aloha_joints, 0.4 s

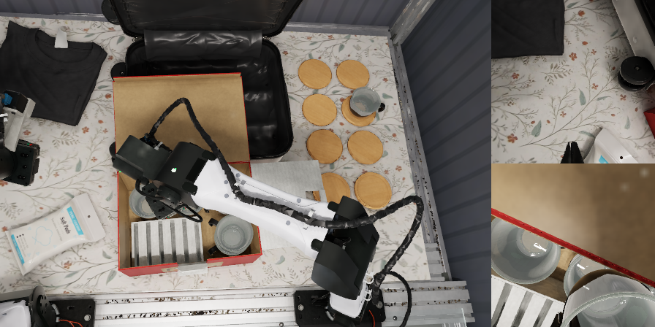R joints 61 114 99 -66 6 30, 221 49 124, 17 9 -98, 49 -87 0, 6. L joints 7 66 56 -48 12 19, 292 306 182, 54 -15 -83, -26 -97 1, 0. Camera 1 7 886, 35 -13 -93, -4 -99 12
[0.121, 1.152, 0.972, -0.838, 0.216, 0.326, 0.00, 1.063, 1.992, 1.728, -1.149, 0.103, 0.530, 0.07]

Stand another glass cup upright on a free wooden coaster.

[0.121, 1.152, 0.972, -0.838, 0.216, 0.326, 0.00, 1.007, 1.901, 1.850, -1.357, 0.097, 0.479, 0.00]
